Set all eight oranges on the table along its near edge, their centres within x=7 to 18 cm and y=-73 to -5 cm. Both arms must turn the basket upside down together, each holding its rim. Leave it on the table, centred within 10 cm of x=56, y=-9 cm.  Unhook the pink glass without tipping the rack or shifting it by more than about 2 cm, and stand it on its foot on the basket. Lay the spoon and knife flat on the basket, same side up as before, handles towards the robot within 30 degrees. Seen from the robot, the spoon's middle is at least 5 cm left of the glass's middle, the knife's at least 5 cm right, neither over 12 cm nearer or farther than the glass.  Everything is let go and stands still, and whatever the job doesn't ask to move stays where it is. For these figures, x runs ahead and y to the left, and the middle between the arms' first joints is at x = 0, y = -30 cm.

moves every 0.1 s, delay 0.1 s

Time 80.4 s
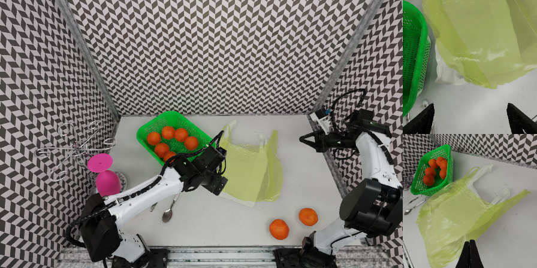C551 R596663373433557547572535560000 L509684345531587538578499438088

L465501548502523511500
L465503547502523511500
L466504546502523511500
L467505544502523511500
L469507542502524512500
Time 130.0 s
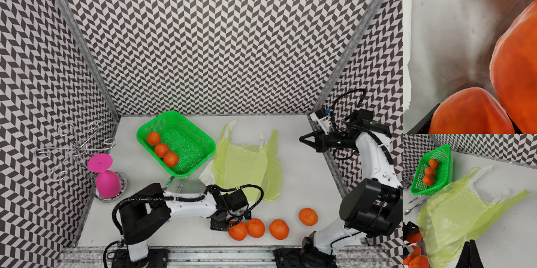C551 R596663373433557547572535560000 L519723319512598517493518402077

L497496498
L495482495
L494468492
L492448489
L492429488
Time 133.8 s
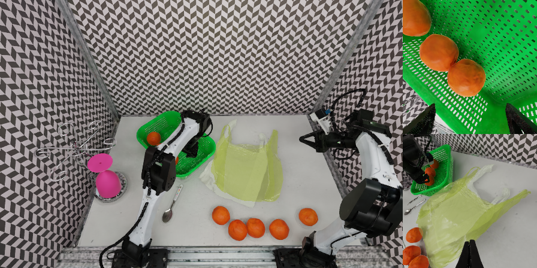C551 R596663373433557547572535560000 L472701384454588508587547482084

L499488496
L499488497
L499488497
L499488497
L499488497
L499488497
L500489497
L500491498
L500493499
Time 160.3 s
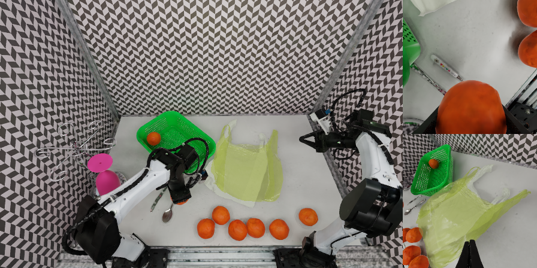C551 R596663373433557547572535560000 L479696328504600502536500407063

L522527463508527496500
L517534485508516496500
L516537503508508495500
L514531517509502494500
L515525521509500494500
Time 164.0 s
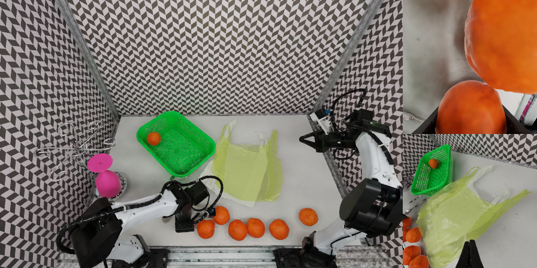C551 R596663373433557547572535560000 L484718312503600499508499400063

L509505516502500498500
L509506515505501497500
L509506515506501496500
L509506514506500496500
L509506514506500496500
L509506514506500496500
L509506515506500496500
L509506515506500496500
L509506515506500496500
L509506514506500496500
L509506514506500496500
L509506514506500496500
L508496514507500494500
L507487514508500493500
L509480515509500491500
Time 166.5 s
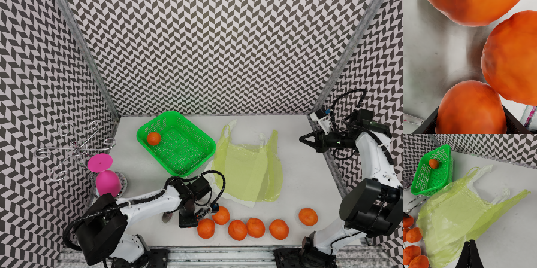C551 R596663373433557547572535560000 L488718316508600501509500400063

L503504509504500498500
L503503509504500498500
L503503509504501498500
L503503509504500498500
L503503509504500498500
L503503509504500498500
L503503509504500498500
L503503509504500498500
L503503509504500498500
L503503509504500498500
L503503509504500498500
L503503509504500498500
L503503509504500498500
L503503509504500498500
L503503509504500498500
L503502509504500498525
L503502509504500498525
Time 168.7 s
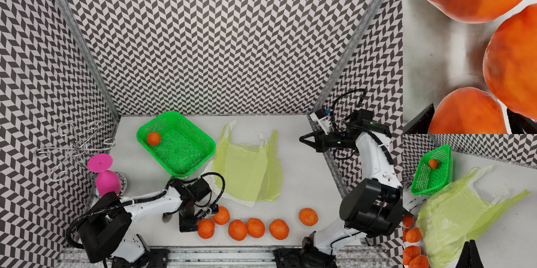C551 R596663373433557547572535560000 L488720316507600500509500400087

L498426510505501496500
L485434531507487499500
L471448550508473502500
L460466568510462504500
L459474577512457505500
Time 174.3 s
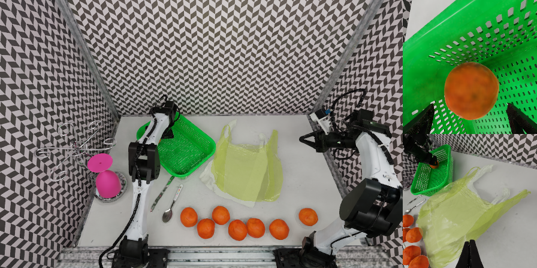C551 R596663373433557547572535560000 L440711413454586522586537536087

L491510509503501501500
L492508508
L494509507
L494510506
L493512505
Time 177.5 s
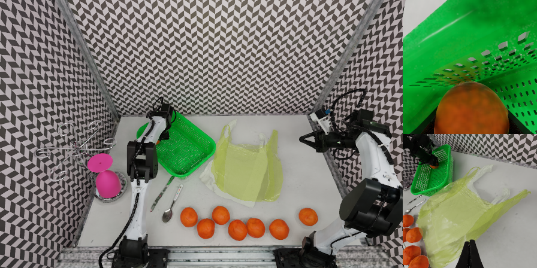C551 R596663373433557547572535560000 L435717417454585524586537536064

L500500501500500500490
L500499501500500500490
L500499501500500500495
L500499501500500500495
L500499501500500500495
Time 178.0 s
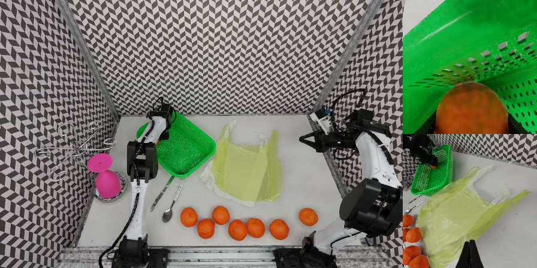C551 R596663373433557547572535560000 L435718417454585524586537536060

L500499501500500500505
hold
hold
hold
L508484496
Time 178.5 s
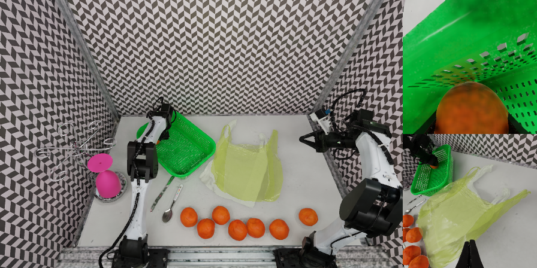C551 R596663373433557547572535560000 L435717417453585524586537536061

L516470491
L523457487
L528448485
L529439480502500499500
L525433476503499498500
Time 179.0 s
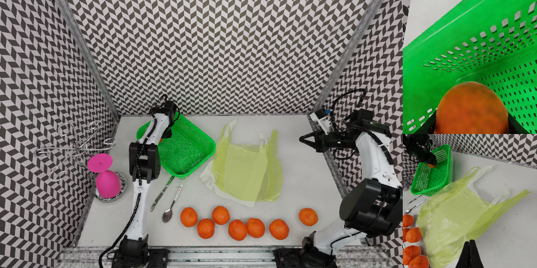C551 R596663373433557547572535560000 L441710415454586523586537535061

L517428465501497495500
L513423459501495492500
L514432442500496489500
L518446426498498487500
L523467412497501486500
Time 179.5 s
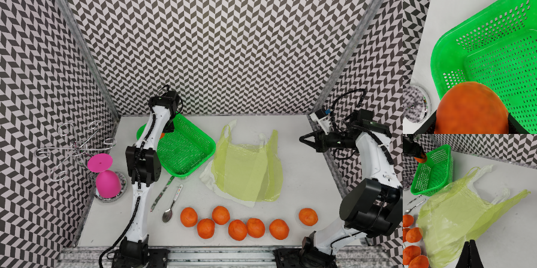C551 R596663373433557547572535560000 L447689402459589521587532537061

L528481415500503486500
L529493419501503485500
L529498423502503485500
L528502424502503485500
L527505423502503485500
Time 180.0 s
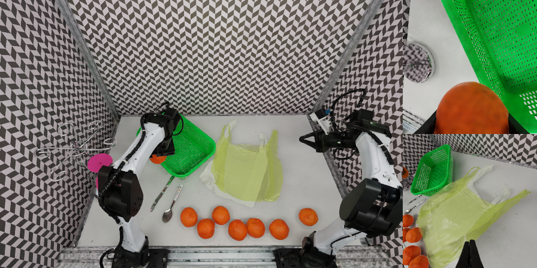C551 R596663373433557547572535560000 L454684366472595516593523530061

L525510424499509485500
L523514425497514486500
L522520426495518487500
L522524425494521488500
L521527424493522488500
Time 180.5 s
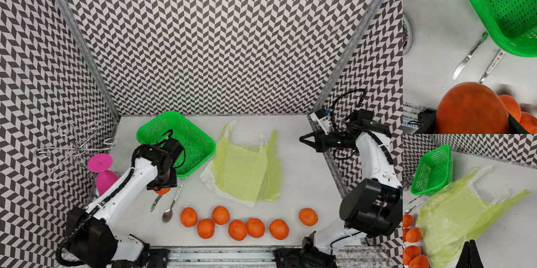C551 R596663373433557547572535560000 L463690332489598514599510511061

L520527424493522488500
L519532430493521488500
L517538436493519489500
L513548459494510492500
L511553479496503494500
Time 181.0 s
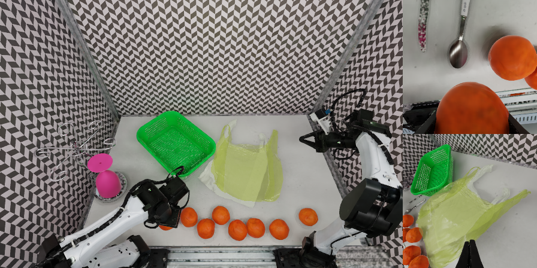C551 R596663373433557547572535560000 L468702307501600507598500481061

L510537495499498494500
L511519500501498494500
L511505502502499493500
L506503500502499495500
L503503497500500496500
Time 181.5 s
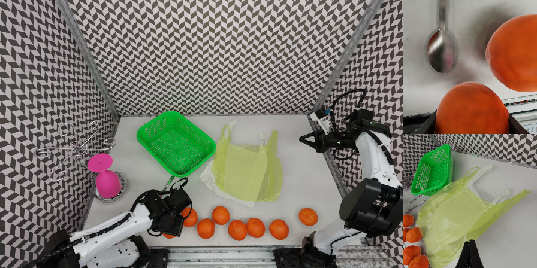C551 R596663373433557547572535560000 L470713305504600506598497481061

L501503495
L500503494
L500503494
L500503494
L499503494
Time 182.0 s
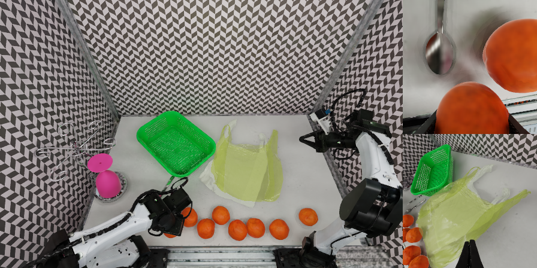C551 R596663373433557547572535560000 L471713305505600506598496481061

L499503494
L499503494
L500504494
L500503494
L500503495
L499503496
L499503496
L499503496
L499509495
L500515496
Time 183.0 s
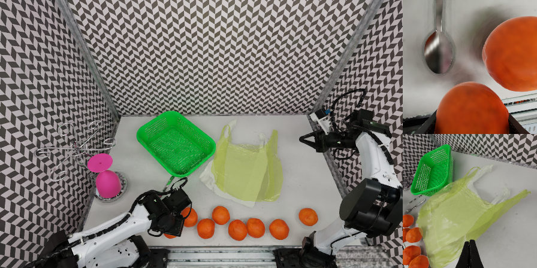C551 R596663373433557547572535560000 L471713305506600506598495481061

L500514496
L501514498
L503513499
L502514498
L502510497
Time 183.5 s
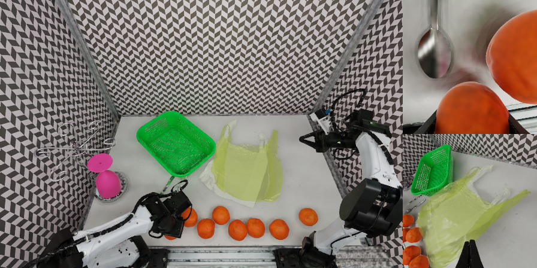C551 R596663373433557547572535560000 L471717304505600505598496481061

L502509498
L501510498
L500513497
L500513497
L501513497
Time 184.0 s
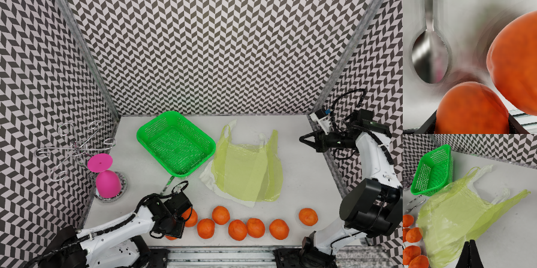C551 R596663373433557547572535560000 L471719305506600506598495481060

L501512497
L501511497
L501511497
L501511497
L501511497
L501511497
L501511497
L501511497
L501511497
L501511496
L501511496
L501511496
L501511496
L501516494
L502520493
L502520493
L501520493
L502519494
L502518495
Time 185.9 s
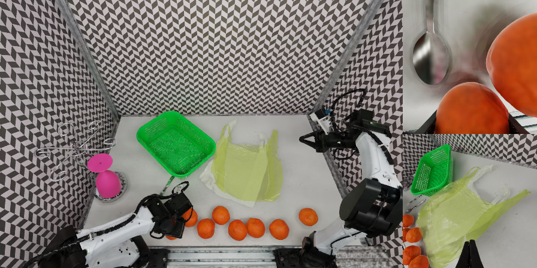C551 R596663373433557547572535560000 L471719305506600507598496481060

L502519494
L502519494
L502518494
L502518494
L502518494
L502519494
L502519494
L502518494
L502518494
R500500500499500500540 L501506498499500498525
R500500500500500500540 L499495501498500498525
R500500500500500500528 L499491501498500499515
R500500500500500500505 L501489501
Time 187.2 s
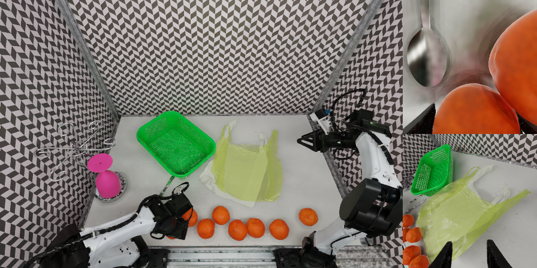C551 R596663373433557547572535560041 L471720305505600506598496482084

L501477498
L498464495
L499450496
L499447495
R480502496495507502500 L513449501495496493500
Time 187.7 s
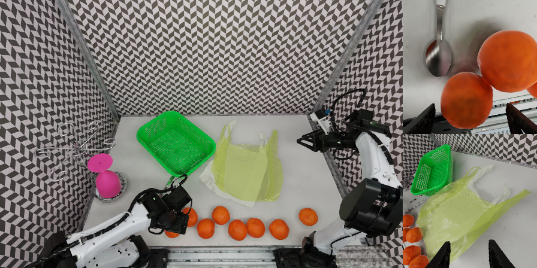C551 R596663373433557547572535560044 L473708307509599509598493482084

R460504491491513505500 L529451508492491485500
R444505486488519507500 L544453518491488478500
R444498490489523507500 L553454525491487474500
R450498497489527507500 L556454530492488472500
R453501502488530508500 L559450535493488469500
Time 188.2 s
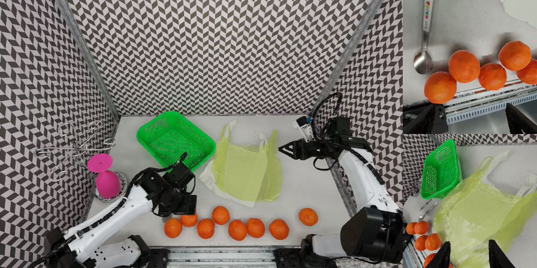C551 R575666364434560545575548547044 L485689315526596505596474494084

R454503503487532508500 L557445541495489467500
R454502504488533509500 L555443544496491467500
R455499505489534509500 L550441547496492467500
R455499505490535509500 L547438549497494467500
R455499504490536509500 L540435552498495467500
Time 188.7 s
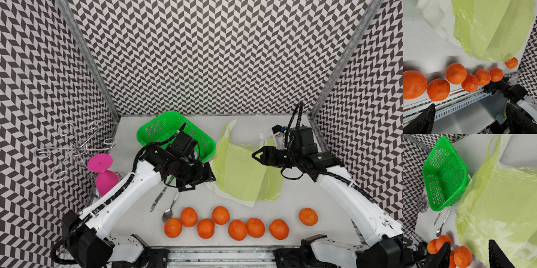C551 R548670357442566548579560513044 L506668336560580507579440513084

R455500504490536510500 L535433553499496467500
R455502506489536510500 L527432554501498467500
R453500508490536510500 L520431555502499468500
R450493508492536511500 L510431556503501468500
R449491506493535512500 L503431556505502469500
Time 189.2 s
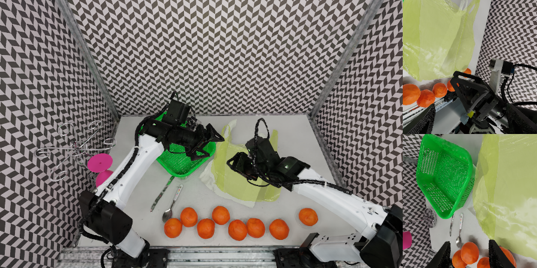C551 R527675352452572550575563481044 L513649358581557513554418519084

R454497507492535511500 L492432554506504470500
R458505508490534510500 L485433552508505471500
R471512512494527507500 L473436547510507473500
R480515515498520505500 L465439543511509475500
R490517519501514503500 L455445536513511478500
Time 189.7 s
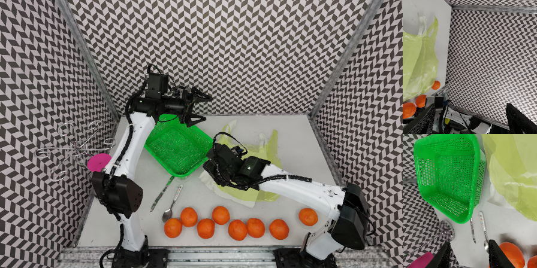C551 R506680350462576552558564449044 L503626387595524520522403514084

R489514522504510503500 L449449531514512481500
R488514524505507503500 L466465513511511487500
R489516526505505503500 L486477498508510492500
R490519526505504502500 L502486488504510495500
R491521526505504502500 L508489487504509497500
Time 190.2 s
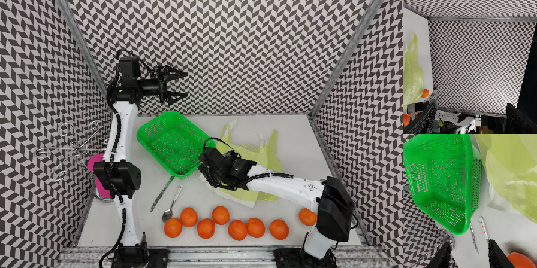C551 R502687354463576553555564446044 L488616398598509519508400505084

R492524525505503501500 L506491490504507498500
R492525524504503501500 L505492492504505498500
R494516519504502501500 L505495494504504499500
R497508515504502501500 L504496494503504499500
R499501511505501501500 L504494493504504499500
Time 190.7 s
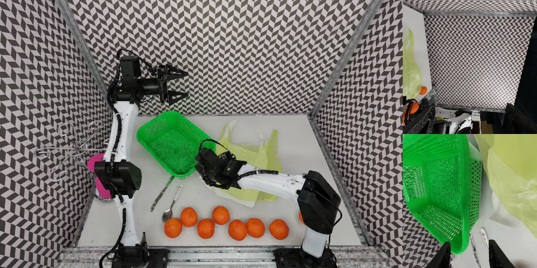C551 R499696360464576554553565445044 L489615397599507516506400504084

R500500510504501500500 L504494493504504499500
R501501509504501499500 L504494493504504499500
R502501508504502499500 L505494493504504499500
R502501508504502499500 L505494493504504499500
R502501509504502499500 L504494493504504499500
R502502509503502499500 L504494493504504499500
R502502508503502499500 L504494493504504499500
R502501508504502499500 L504494493504504499500
R502502508504502499500 L504494493504504499500
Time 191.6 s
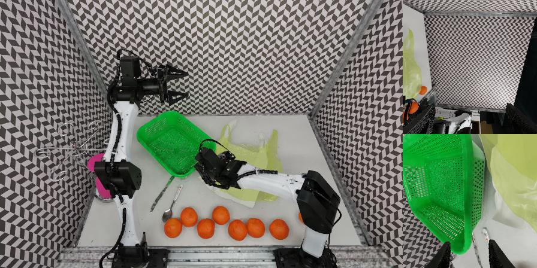C551 R498695360463575555553566446044 L489615397599507515506400505084

R502502508503502499500 L504494494504504499500
R502502509503502499500 L503495496504503499500
R502502508503502499500 L502495497504501500500
R502502508503502499500 L501496499503500500500
R502502508503502499500 L501497499
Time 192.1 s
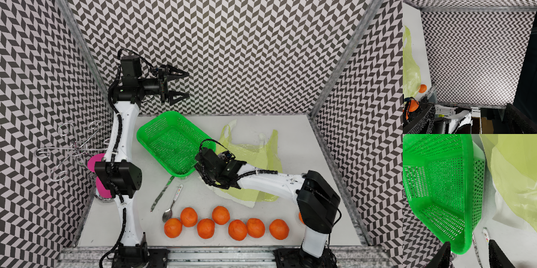C551 R498695360462575555553566446044 L490614396599506512506400503084

R502502508503502499500 L500497499
R502502508503502499500 L500497499
R502502508503502499500 L500497499
R503501507503502499500 L500497499
R503500505503501499500 L500497499
R503500504 L500497499
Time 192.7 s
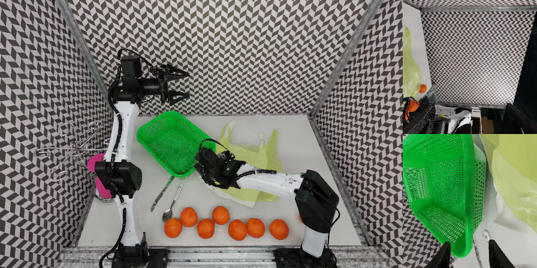C551 R498696361463574556552567447044 L490614396599506512506400502084

R503500503 L500497499
R503500503 L500498499
R503500503 L500498499
R503500502
R503500502
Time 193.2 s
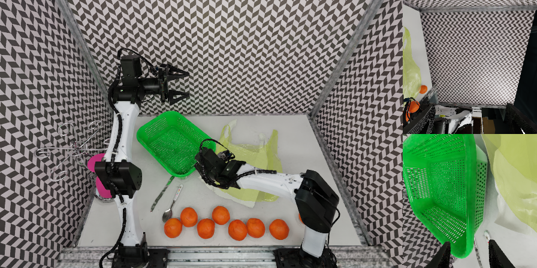C551 R498696362463574556552567447044 L490614396599506512506400501084

R503500502
R503500502
R503500502
R502500502 L500499499
R502500502 L500498498
L500497498
L500497498
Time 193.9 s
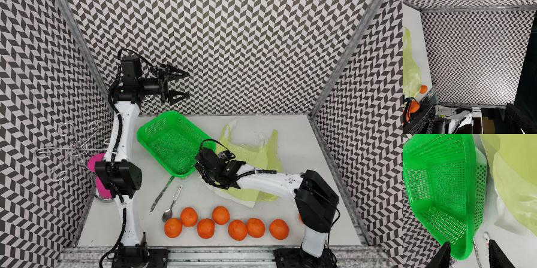C551 R499696362464573557553567448044 L490614396599506512506400501084

L500497498
L500497498
R496502504501501501500 L500497498
R492504507502501502500 L500497498
R490507510502502502500 L500497498
R489508511502501502500 L500498499
R489506512501501503500 L500498499
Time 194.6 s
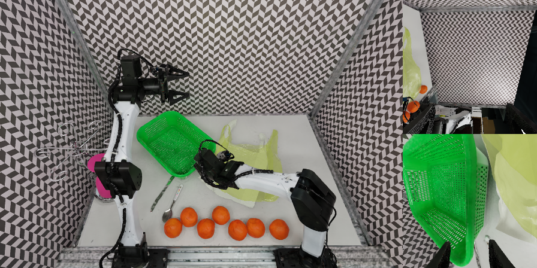C551 R498700364464573558552567448044 L490614396599506512506400501084

R488502513502501503500
R489497511502501503500
R489496510502500503500
R490496509502500503500
R490497509501500503500
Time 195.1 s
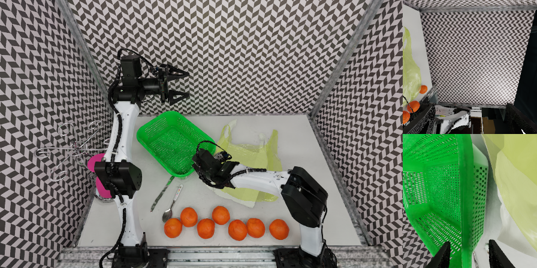C551 R496703367465572559552568448044 L490614396599506512506400501084

R490499509
R489499509
R489499509501499503500
R490498507501499503500
R491496505501499503500
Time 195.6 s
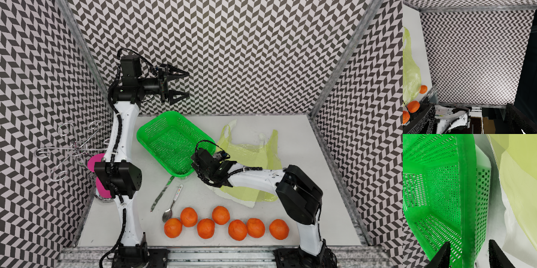C551 R495705369465572560551568447044 L490613396599506512506400501084

R491494503501499503500
R491493503
R492493502
R492494502
R492494502
R492494502
R492494502
R493494502
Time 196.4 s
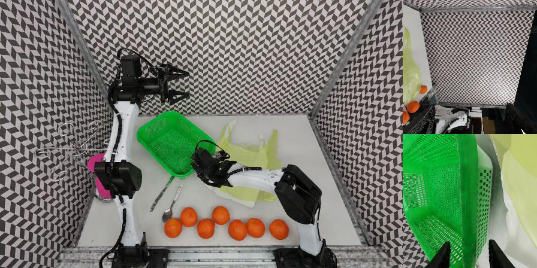C551 R494705370465572560550569448044 L490613396599506513506400501084

R494495501
R496497500
R496499499
R496499499
R496499499
R497499499
R497499499
R497499499
R497499499
R497499499
R497499499
R498500499
R498500499
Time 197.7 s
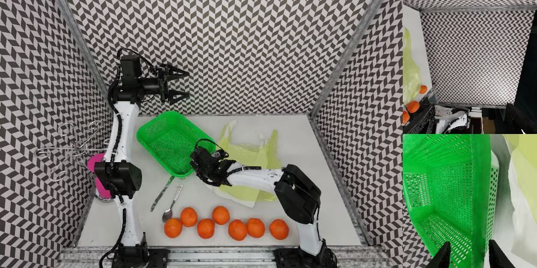C551 R493704370463571561550570448044 L490613396599506513506400501084

R498500498
R499500499
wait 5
R499501499499499500460 L500500500500501500466
R499501499500499500460 L500500500500501500466
R500501500500500500479 L500502501500501500481
R500500500500500500491 L500508504
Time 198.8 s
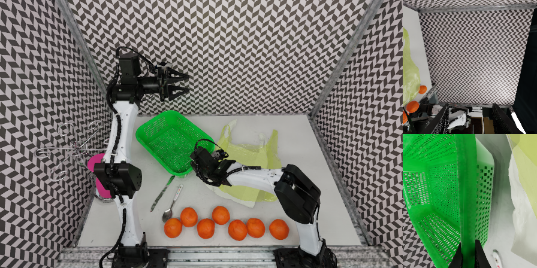C551 R493704370463571560550570448011 L490611394599506513506400499051

R500500500500500500490 L500510505
R500500500500500500490 L500510505
R499482501503500502490 L500510505
R498464502505500504490 L500509506
R497447503507500507490 L500509506
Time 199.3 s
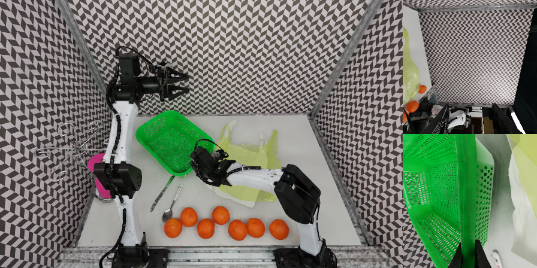C551 R493704370463571560550569448011 L490611394599506513506400500051

R497431503510500509490 L500509506
R496417502512500512490 L500510506
R494404503515500514490 L500511506
R495398502516501515490 L500511506
R497399498516502514490 L500511506
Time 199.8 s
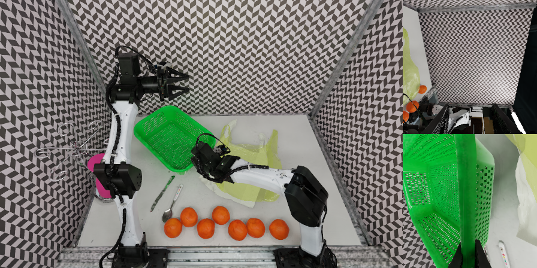C551 R493692370461569561549572451011 L490610394599506513506400499051

R501404494515502513490 L500511506
R504408490514502512490 L500511506
R519416492513499511490 L500511506
R533422494512497511490 L500511506
R549436498510494512490 L500510506
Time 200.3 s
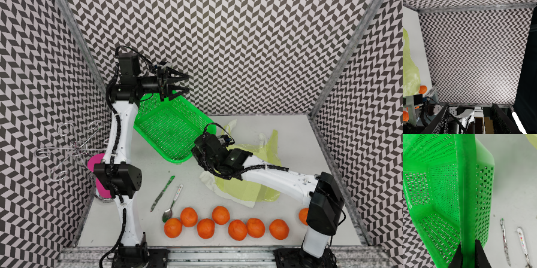C551 R496667366454559566544580460011 L490611394599506513506400499051

R559451502509491511490 L500508505
R562465504507489510490 L500505503
R555468503508486511490
R549466498509483512490
R546463496510481512490
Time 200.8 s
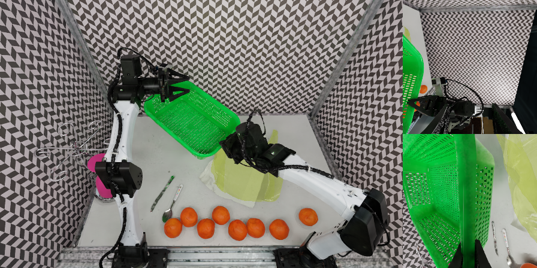C551 R524664369447559562543581460011 L490613396599506512506400501051

R545460495512480512490
R544462493512479512490
R544467491511479511490
R544470488510478510490
R543472487510477509490
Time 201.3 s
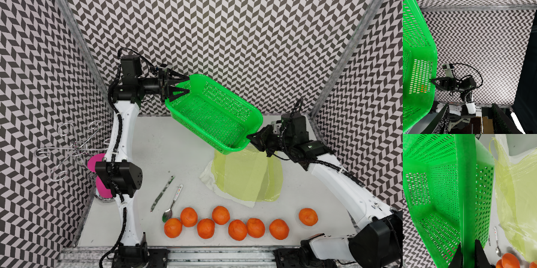C551 R547659373437552557540585466011 L490613396599506512506400501051

R542472485510476509490
R541469486511475509490 L500509500
R540470488511474509490 L500519500
R539477486510474509490 L500524498
R537482482509474509490 L500514493506499500500
